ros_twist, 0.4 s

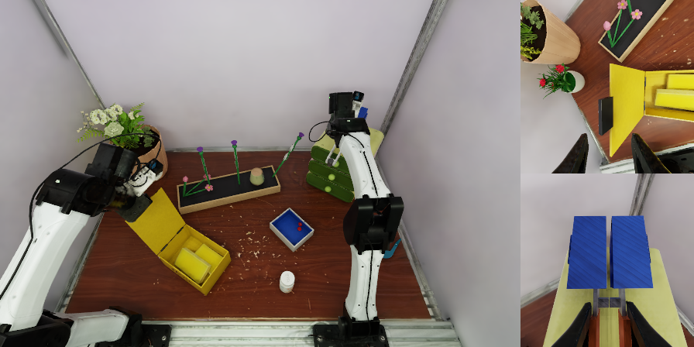R 574 -356 280, 67 -44 -60, -53 -85 1, 33. L 269 266 304, 48 11 -87, -50 -78 -38, 43. Camera -113 -69 877, 64 2 -77, 0 -100 -2

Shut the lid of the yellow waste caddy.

right_twist: {linear: {x: 0.000, y: 0.000, z: -0.001}, angular: {x: -0.01, y: 0.02, z: 0.00}}
right_gripper: {position: 0.000}
left_twist: {linear: {x: 0.000, y: 0.000, z: 0.000}, angular: {x: 0.00, y: 0.00, z: 0.00}}
left_gripper: {position: 0.043}
